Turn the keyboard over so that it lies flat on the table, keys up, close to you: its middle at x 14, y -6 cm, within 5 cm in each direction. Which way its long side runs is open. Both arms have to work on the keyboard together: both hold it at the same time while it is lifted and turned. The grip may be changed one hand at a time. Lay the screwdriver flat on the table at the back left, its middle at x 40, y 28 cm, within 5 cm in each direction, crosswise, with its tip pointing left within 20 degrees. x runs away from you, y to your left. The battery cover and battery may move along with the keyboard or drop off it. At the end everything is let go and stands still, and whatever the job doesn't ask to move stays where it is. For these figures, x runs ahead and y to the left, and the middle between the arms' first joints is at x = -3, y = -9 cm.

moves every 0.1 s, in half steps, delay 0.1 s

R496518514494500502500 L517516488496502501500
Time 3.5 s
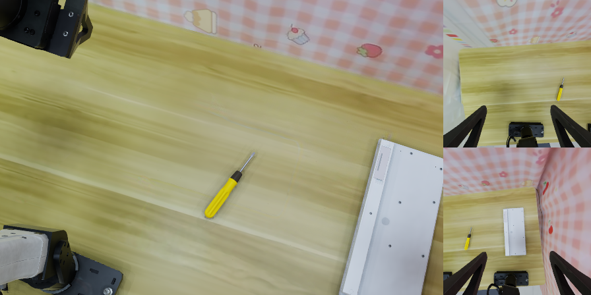C570 R579616285517588544593500463094 L450618332514589544594502466094

R492538528491500503500 L534532476493504504500
R491558543485500505491 L551548464489506506500
R494568552483502506491 L554546459491504505500
R499564555485504505495 L550540460496500506500
R499562555486504503493 L549540463497498505490
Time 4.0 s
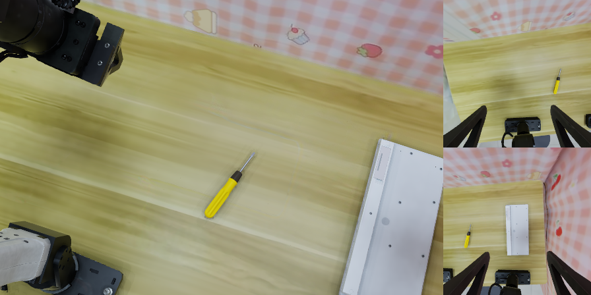C570 R576626291511593535594501466086 L460629325513593533591502458094

R499562555486504503493 L547542465496498506490
R496564556486504503500 L547544465496496506495
R499548540490506501500 L531528479499494503500
R498548539490506501493 L533532478499494503491
R497550541488506502493 L537538477497496503491
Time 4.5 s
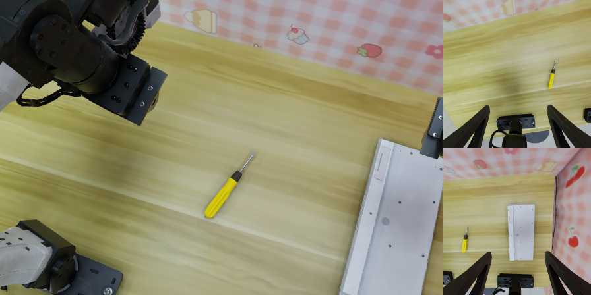C570 R575638300508596526594501466077 L469638318510596527589503455082

R494564551484504503500 L548550467494500506494
R496552539486504503500 L536538475495498504500
R498548539488504502493 L535542480493496504490
R499544540490504501493 L537550479492496507491
R497554547488502502500 L547562471490500508495
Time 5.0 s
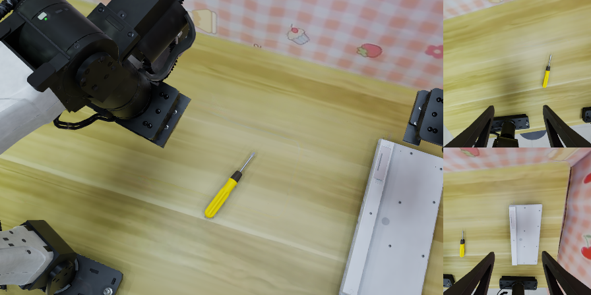C570 R573650307505599515594501466068 L478646311509597522587503451068

R496542539492502501500 L537550477492500507500
R498546532490502501493 L534550480494498506491
R499548530490502501493 L539552477493498504491
R499564534486502503500 L546566468490502508495
R499552528488502502500 L534552476492500507500
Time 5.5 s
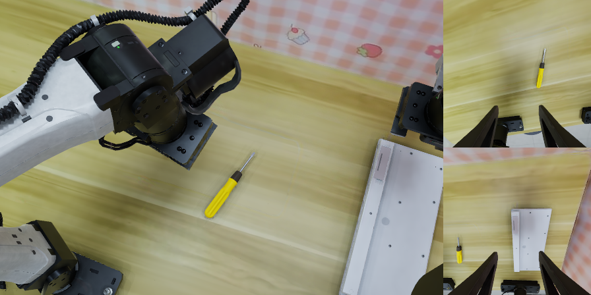C570 R572662313501600506594501467061 L487657305505599515585504447060

R498552520490502501493 L535552478491500505490
R499552515494502500493 L536556475489500506490
R500560513492500501500 L540566468487502506494
R497560505490500501500 L532558470487502506500
R495546497490500501500 L527548474489500504500
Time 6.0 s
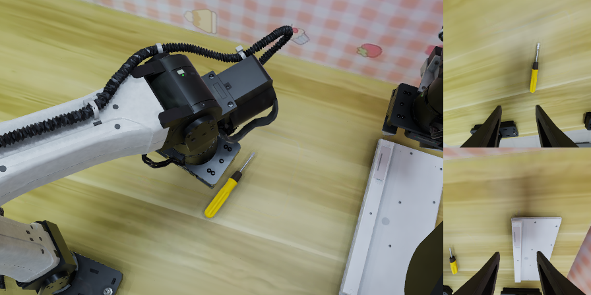C570 R573673317500600503594501467055 L494668301500600510583505444050

R494526494492500501500 L524540477490500501500
R494512496 L521540476489500504500
R496512493494500500500 L517538475489500504500
R495512491494502500500 L513532477491500503500
R495512491494500500500 L510526480491500503500
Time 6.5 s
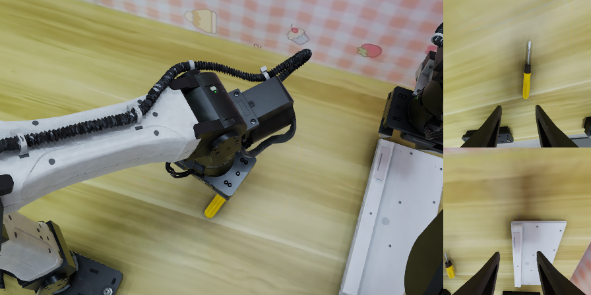C570 R573675317500600503594501467055 L499674299500600507582504443050

R495510491494502500500 L506524479491500505500
R497510492494502500500 L504524480491500505500
R499506492 L504524480491500505500
R500504494 L504522480491500505500
R500500494 L501520483491500505500
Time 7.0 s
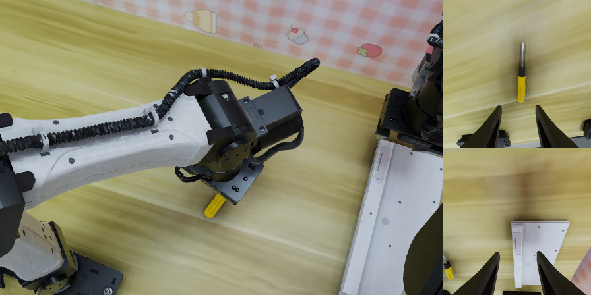C570 R572676317500600501594500466055 L501677298500600506582503442050

R498498494 L497514484493500504500
R498498494 L495510485493500504500
R498498494 L493508485493500504500
R498498494 L493508485493500504500
R499498496 L493508485493500504500
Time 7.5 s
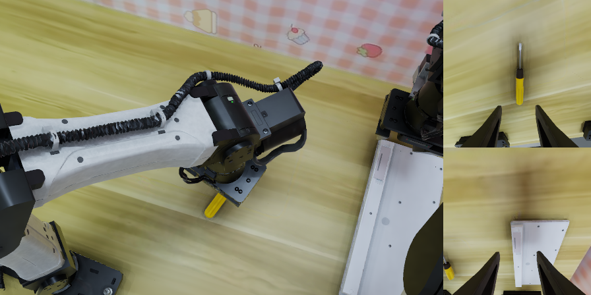C570 R572676317500600500594500466055 L502677298501600505581502442050

L491508486493500504500
L490508489496500506500
L491504492
L492502496
L493500498
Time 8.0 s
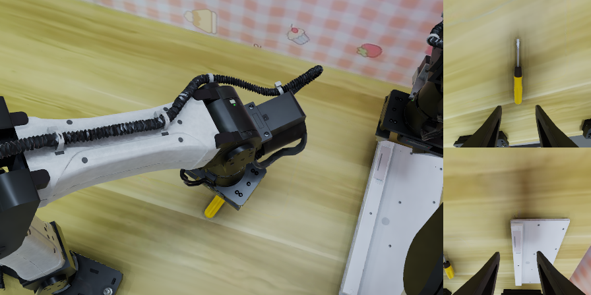C570 R572676316500600499594500466055 L502679296500600503581502442050

L493500498
L493500498
L496500499
hold
hold
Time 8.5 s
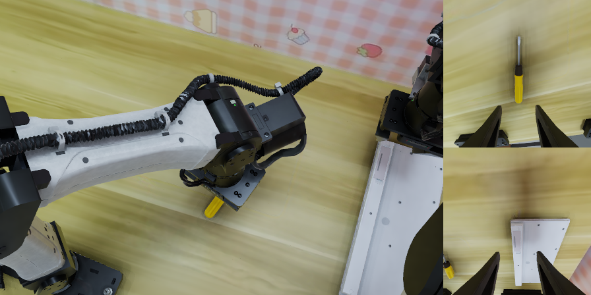C570 R572676316500600499594500466055 L501679296498600502581503442050

hold
hold
R497524499 L498522494
R493544498500498500500 L494540489
R493554498 L496548489
R496548508 L509544497502500493500
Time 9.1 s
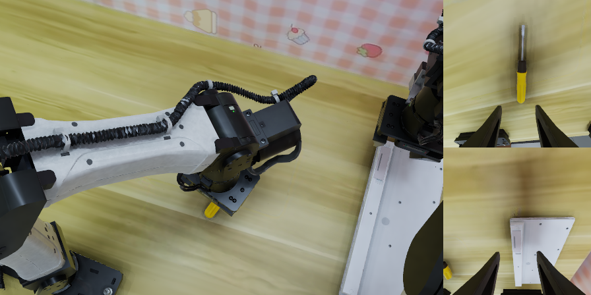C570 R571680313499600496594500466055 L497683293493600500581505442050

R501540516508498497500 L523536507504500488500
R504536518508498497500 L527532510506500487500
R503534516508498497500 L526528508504500488500
R503526514506498498500 L524518509505500490500
R503526514506498498500 L524514509505500490500
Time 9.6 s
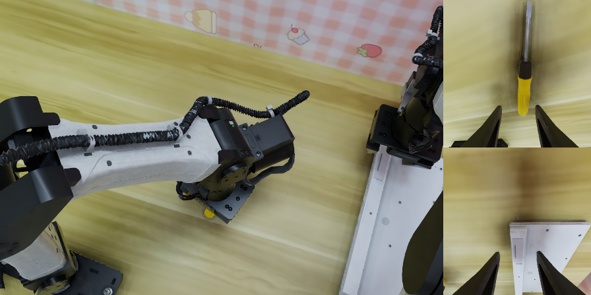C570 R571685314499600497594500467055 L497690293494600500581505442050

R503526514 L522514508505500490500
R501530510 L519518506503500491500
R501526510 L516514505504500492500
R501524510 L519514506504500492500
R502524512 L519514506504500492500
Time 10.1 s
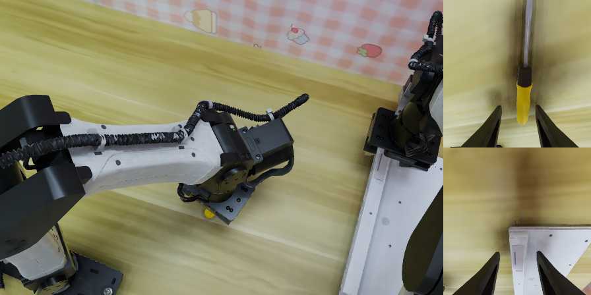C570 R571688314499600498594500467055 L498692293495600501581505442050

R501522510504498499494 L517512507504502492492
R501518508504498499494 L516508505504502492492
R501514508 L515504506504502492495
R501512508 L513504506504502492500
R501512510 L513504506504500492500
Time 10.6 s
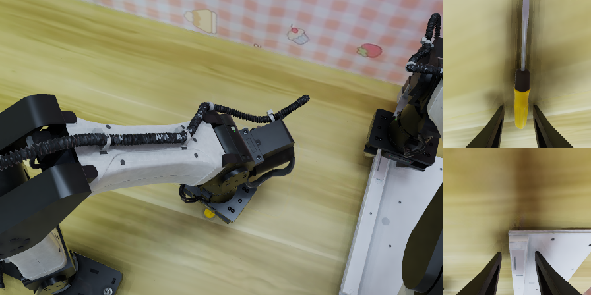C570 R571689314499600498594500467050 L498693293496600500582504442042

R501510510 L513504506504502492500
R500510506502498499492 L510504505503502495490
R499508504500498500491 L509504503503500495490
R499508503500498500495 L506502506503500497495
R496508501 L503502508
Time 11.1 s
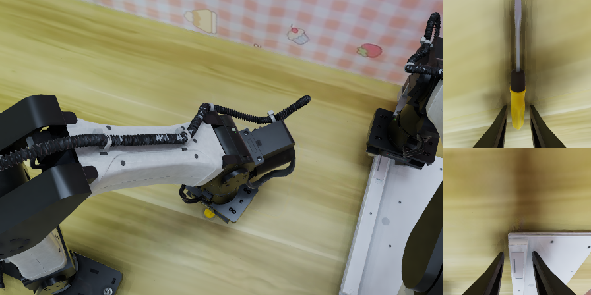C570 R571690315501600499594499467042 L499693292497600499581502442033

R496508501 L503502508
R496506501 L503502508
R496506501499500503460 L503502508504500499467
R498506501501500502460 L503502508504500499467
R494506500499500504477 L499502509504500501483
R496506499499500503477 L498500507504500501483
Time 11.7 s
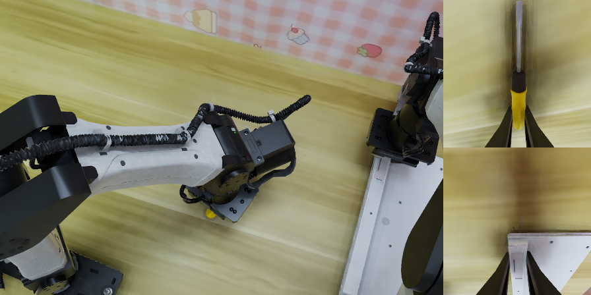C570 R572690315502600499594498467024 L500693293498600500581501442017

R496506499499500503477 L498500507504500501483
R496506499 L498500507
R496506499 L498502507
R496506499 L498500507
R496506499 L498500507
R496506499 L498500507
R496506499 L498502507
R496506499 L498502507
R496506499 L498500507
R496506499 L498500507
R496506499 L498500507
R496506499 L498502507
R496506499 L498500507
R496506499 L498500507
R496506499 L498474507
R496506499 L498448507
R496506499 L496420514505490496490
R496506499 L496392520506480494490
R496506499 L501396521506480492490
R494496496497500503490 L488402534506468492490
R493484492493500504490 L470414542503458495490
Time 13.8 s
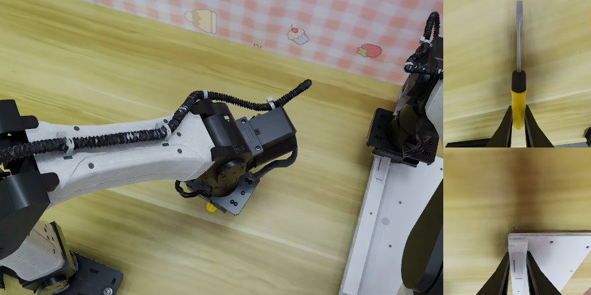C570 R572690315502600499594498467024 L500683295501600502585500448017

R491476486492500507490 L456420557502448493490
R490468484490500508490 L455422568505446490490
R475464483488500508490 L455436572506446487490
R461458479488500508490 L455448572506446487490
R454458482490510508490 L455456574506448485490
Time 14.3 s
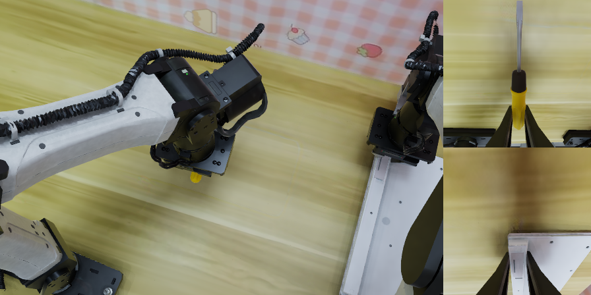C570 R571690315501600497595498468024 L490676308503600504598498480017

R450460483490520508490 L456462576506448485490
R461460484492534507490 L458464575507448483490
R472462480492544507490 L463466578508450480490
R478462480492550507490 L468466580510450480490
R482464479491552505490 L469466584512450479490
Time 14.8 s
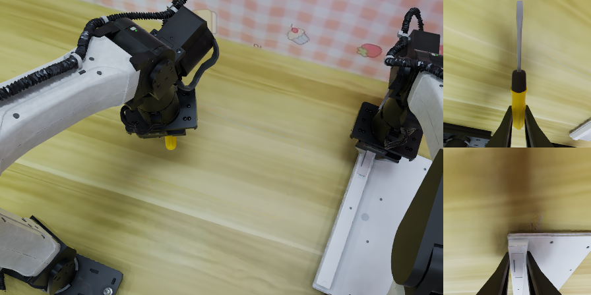C570 R565689316499600497590499457024 L478675321503600506599496514017

R481464481493554504490 L472468587512448479490
R480464484493556504490 L474468591512448479490
R480466485493556504490 L474470597512448479490
R483466487495556504490 L472472598512448479490
R483466487495554504490 L472472598512448479490
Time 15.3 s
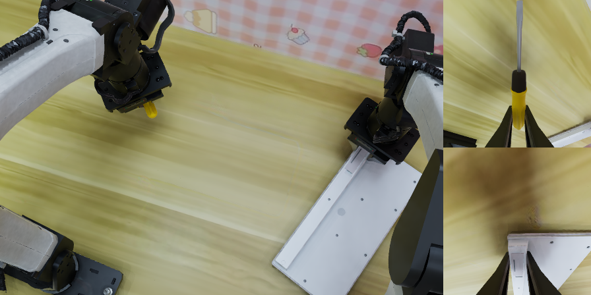C570 R562689317497600496575500434024 L468675335506599511588490546017

R482468485495554504490 L470470599512448479490
R484468484495554504490 L470470601513448481490
R485468482496554501490 L468472601513448481490
R499470477496552501490 L466476600513446481490
R508468474498548501490 L463480599513446481490
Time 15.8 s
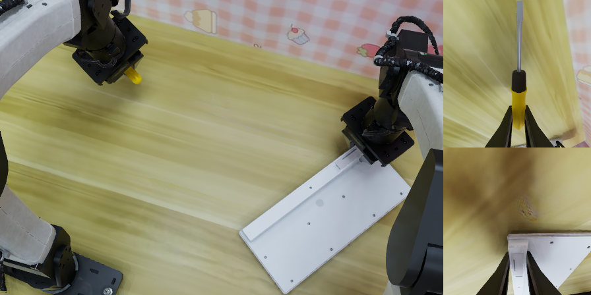C570 R561690316496600496557499418024 L459675350507598516567483572017

R511472475500540500490 L463490599513446483490
R509476478499532498490 L465500598515446482490
R511478482499530498490 L471518590514456485490
R512482485499528498490 L475532582515466487490
R513484487501528497490 L482528573515476489490
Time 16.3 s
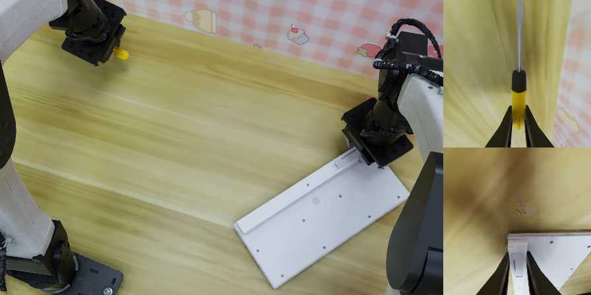C570 R561690316496600497553499415024 L451683362506598519542480589017

R514486491501528496490 L492526564516484490490
R518490496501528496490 L496528552514492491490
R520492502502528493490 L499524540512496492490
R520496508502528493490 L497522528508496493490
R523500511504528492490 L499514522506498494490
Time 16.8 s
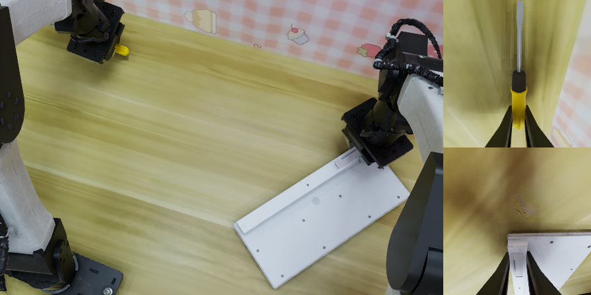C570 R561690316497600497553499415024 L449691368507597523536476590017

R524502515503528491490 L501506521506498494490
R524502515503528491490 L500500519506498494490
R524502515503528491490 L501498515504498494490
R524502515503526491490 L500496513504498494521
R524502515504526492490 L499498511503498495521
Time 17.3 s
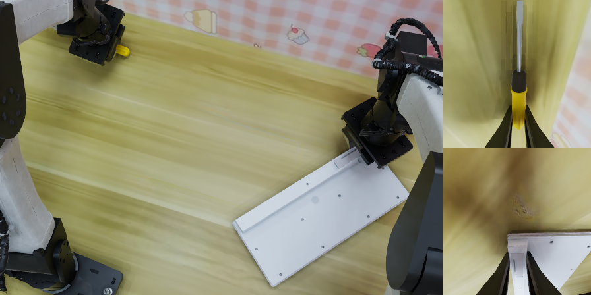C570 R561690316497600497552499414024 L449692369507597525536474590019

R523502513504524492490 L499498511503498495518
R523502513504524492490 L496502499
R523502513504524492490 L494504496
R523502513504524492490 L494504496
R523502513504524492490 L500476494
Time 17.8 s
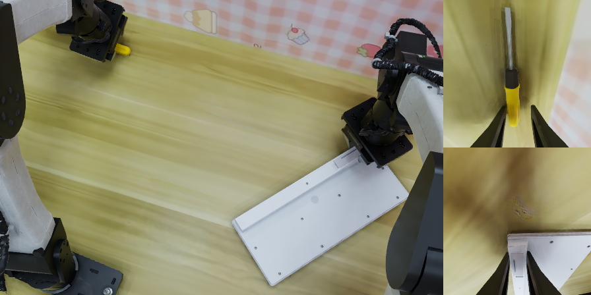C570 R561690316497600497551499414024 L450691371510596528535470589037

R523502513504524492490 L504450492
R523502513504524492490 L510426486497514503500
R523502513504524492490 L517404488502530506500
R523502513504524492490 L529388486508544506500
R523502513504524492490 L538380481511554507500
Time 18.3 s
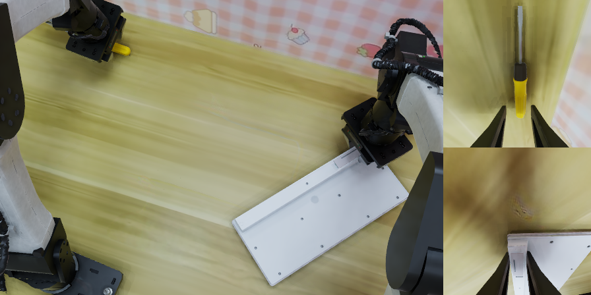C570 R561690316497600497551499414024 L449687367509597521541478588037

R523502513504524492490 L551388468511560507500
R523502513504524492490 L563400460511564507500
R523502513504524492490 L568418450511566507505
R523502513504524492490 L567428448510566505505
R523502513504524492490 L566440444510564505500
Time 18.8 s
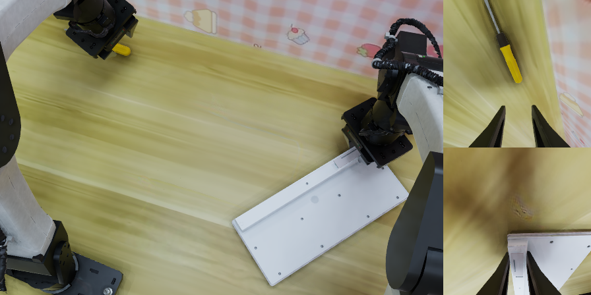C570 R561690316497600497551499414024 L459676360511598519569479569041

R523502513504524492490 L565454436506564506500
R523502513504524492490 L565464430504562507500
R523502513504524492490 L563468430504562507500
R523502513504524492490 L561470431506562506505
R523502513504524492490 L558468434508562506505
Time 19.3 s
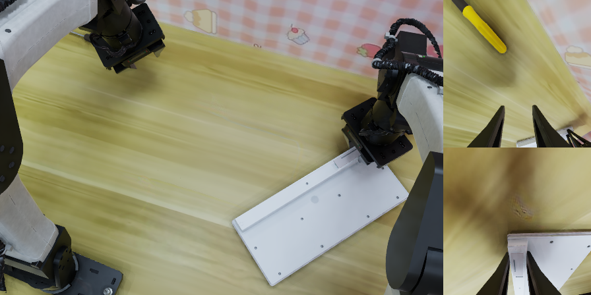C570 R561690316497600497551499414024 L470674349512598513590483540043

R523502513504522492490 L558468434508562506505
R523502513504524492490 L558468434508562506500
R523502513504524492490 L556470435508560506500
R523502513504522492490 L554472434507560508500
R523502513504522492490 L552472434507560508500
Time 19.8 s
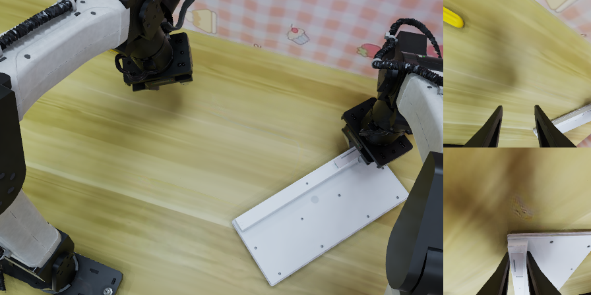C570 R561690316497600497551499414024 L483673337513599508599487506047

R523502513504524492490 L550472435507560508500
R523502513504524492490 L549472437509560508505
R523502513504522492490 L547472438509558508505
R523502513504524492490 L547470440509558508500
R523502513504524492490 L548470442509558508500
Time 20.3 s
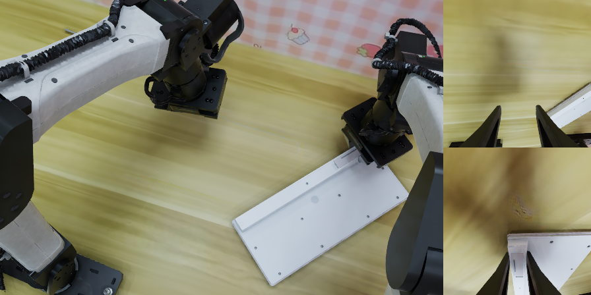C570 R561690316497600497551499414024 L493673324509600503595492471051

R523502513504524492490 L551468445508558506500
R523502513504522492490 L554468448510560505500
R523502513504522492490 L558472451508560506500
R523502513504524492490 L555478450507560508500
R523502513504524492490 L554484448505558509500
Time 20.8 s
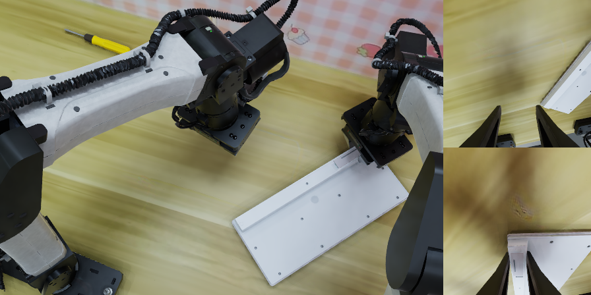C570 R561690316497600497551499414024 L504672312506600501580496440051

R523502513504524492490 L552486447505558509500
R523502513504524492490 L551488449506556506500
R523502513504522492490 L546488455506552506500
R523502513504522492490 L537488466506544504500
R523502513504524492490 L530492475506534504500
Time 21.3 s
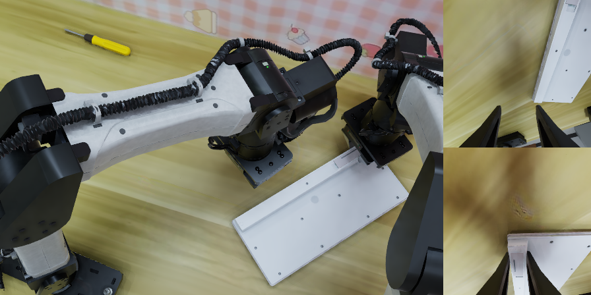C570 R561690316497600497551499414024 L513674302501600500557499418051

R523502513504524492490 L523496482505526503500
R525502513504524492490 L520496483505522503500
R523502513504522492490 L518494485504518501500
R523502513504522492490 L521492489506516498500
R523502513504522492490 L522490490505516496500
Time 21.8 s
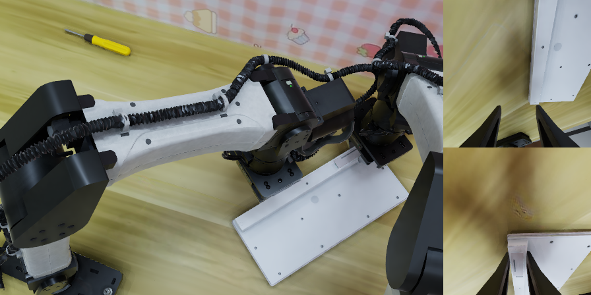C570 R561690316497600497551499414024 L515676298498600499549500413051

R523502513504522492490 L524492490505516496500
R523502513504524492490 L527492491507516496500
R523502513504524492490 L525490494507514496500
R523502513504524492490 L525486498506510494500
R523502513504524492490 L524482503508508491500
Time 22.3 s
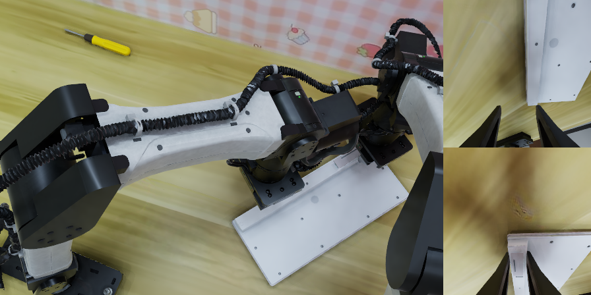C570 R561690316497600497551499414024 L515678296496600499545501411051

R523502513504522492490 L522480503508508491500
R523502513504522492490 L522480503508508491500
R523502513504522492490 L522480503508508491500
R523502513504522492490 L520482504506506492500
R523502513504524492490 L516486503504504494500
R523502513504522492490 L508490504
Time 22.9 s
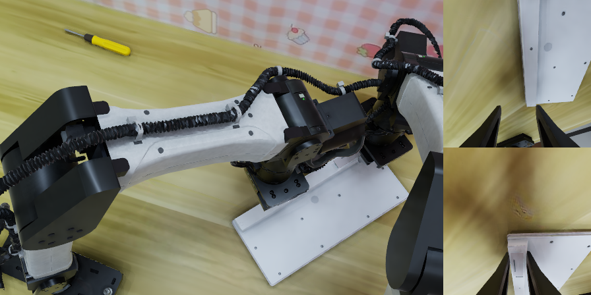C570 R561690316497600497551499414024 L518677296498600501543502410051

R523502513504522492490 L503492501
R523502513504522492490 L500496500
R523502513504522492490 L500496500
R523502513504524492490 L500496500
R523502513504522492490 L500496500
R523502513504522492490 L500496500
R523502513504522492490 L500496500
R523502513504522492490 L500496500
R523502513504524492490 L500496500
R523502513504522492490 L500496500
R523502513504522492490 L500496500
R513502506501512496490 L501512477501492497500
R501502502500502500490 L501524458501484497500
R500502500500500500490 L496528457500484500500
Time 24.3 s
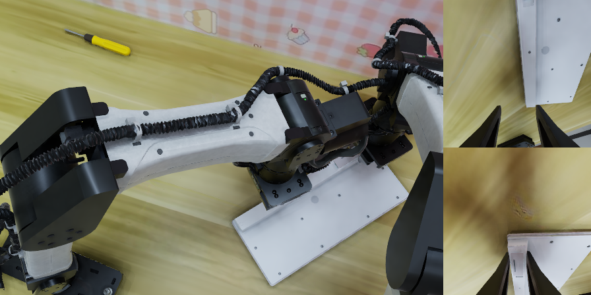C570 R561690316497600497551499414024 L519677295501600502543502410051

R504504499 L489544466499482503500
R506504498 L488550483499480503500
R506504500 L487554487499480503500
R506504498 L491546491499484503500
R506504500 L493544492499488503500
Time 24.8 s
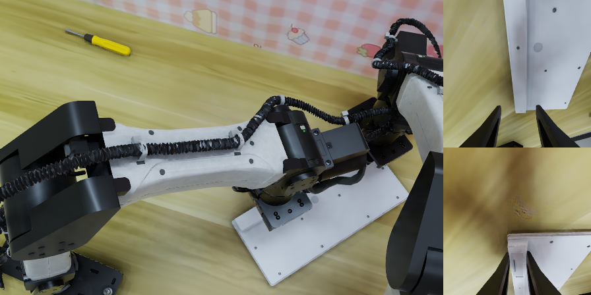C570 R561690316497600497551499414024 L519682290501600503549502413051

R506504500 L489544493499492504500
R506504498 L485546494498494507500
R506504500 L483548493496494508500
R506504500 L481550494497494509500
R506504500 L481550494497496509500
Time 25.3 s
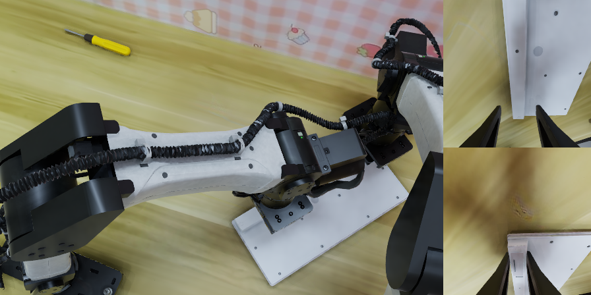C570 R561690316497600497551499414024 L520684290503600503551501414052

R506504500 L479550494497496509500
R506504498 L478552492496496512500
R506504498 L477550493496496512500
R506504500 L478546492496496512500
R506504498 L477546493496496514500
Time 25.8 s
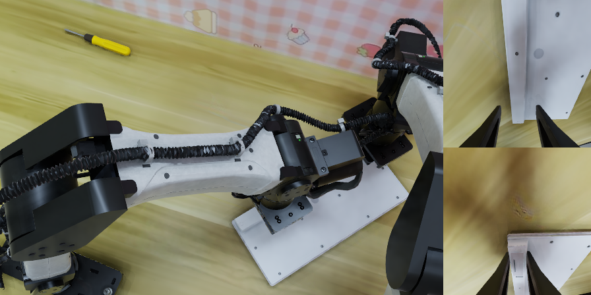C570 R561690316497600497551499414024 L521685290505600504551501414052

R506504500 L476544491496496514500
R506504500 L474544492496496514500
R506504500 L474544492496496514489
R506504498 L477538493496496512489
R506504500 L486522496498498507493
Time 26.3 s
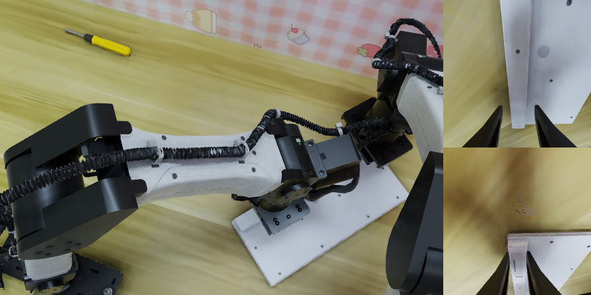C570 R561690316497600497551499414024 L518690289500600502552502414042

R506504500 L496506499
R506504498
R506504498
R506504498 L498502501500498500460
R506504498 L498502501499498503460
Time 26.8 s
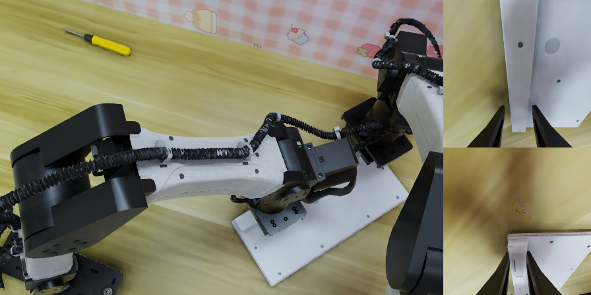C570 R561690316497600497551499414024 L519690289500600502552502415024

R506504500 L494502502501500502477
R506504500 L496502501501500502476
R506504500 L496502501501500502476
R506504500 L496502501
R506504498 L496502501
R506502500 L494502502
R506504500 L494502502
R506504500 L496502501
R506504500 L496502501
R506502498 L496502501
R506504500 L494502502
R506504500 L496502501
R504504501 L496502501
R504504501 L494502502
R506504498 L494502502
R506504500 L494502502
R506482500508502497490 L495482504506500504490
R505462503514500497490 L494460506511502509490
R506440504527504506490 L492438513524504515490
R506420506538506513490 L490418520535506524490
R507402515547512520490 L487402532545510527490
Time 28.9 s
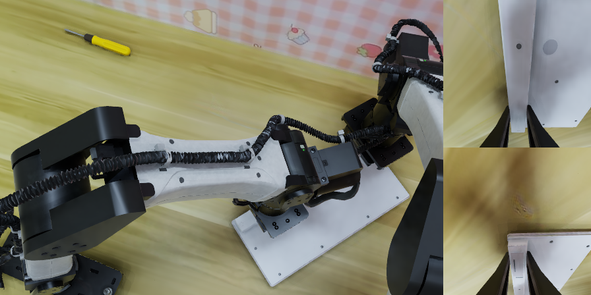C570 R560687315494600503551506414024 L518687289495600508551509415024

R508392523554514522490 L489396542549514526490
R509388527557518519490 L490396552554516522490
R509386527557520519490 L489396556556520521490
R508388529558522516490 L487398563556522521490
R508390529558526516490 L487398568558524521490
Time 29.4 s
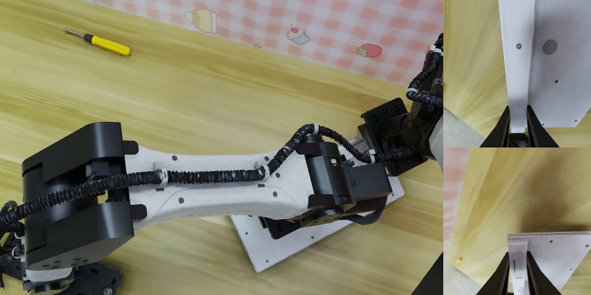C570 R560676316481593530539535415024 L516675294482592534539539416024

R507394527558528514490 L486400570557526519490
R507394527559530512490 L484402573558528516490
R504392526561532511490 L483400575559530514490
R501388523561534511490 L479396577561532511490
R497388522563534511490 L475398576559534508490
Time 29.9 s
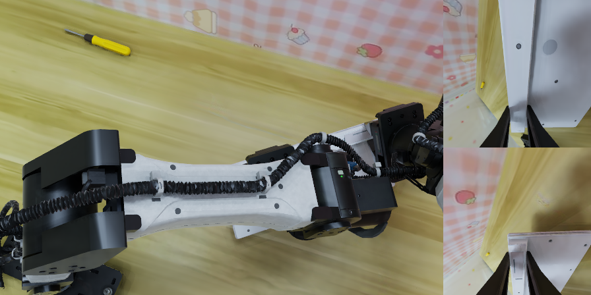C570 R560669317481580556521559422024 L512668303480577560519563425024

R497388524564536508490 L475400578561534505490
R494392525565536506490 L475404578564534502490
R494394527566538501490 L480406578563534500490
R494394525569540498490 L482408580566534495490
R497394524570540496490 L486406578568536494490
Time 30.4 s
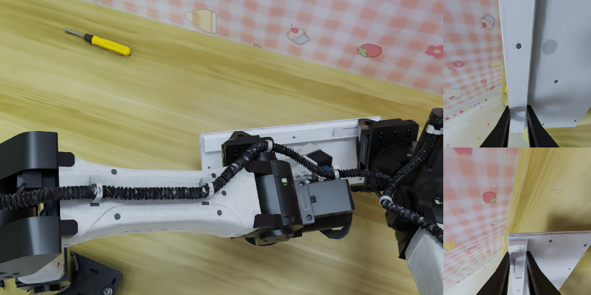C570 R555664316489563577503577437024 L505663312492559581501581441024

R495392523573542490490 L489404575569534492490
R496390520574542488490 L492400570568532490490
R499388515577544485490 L494398563570530489490
R499388509577544485490 L495396554571530487490
R506396500578538482490 L499402536571522485490
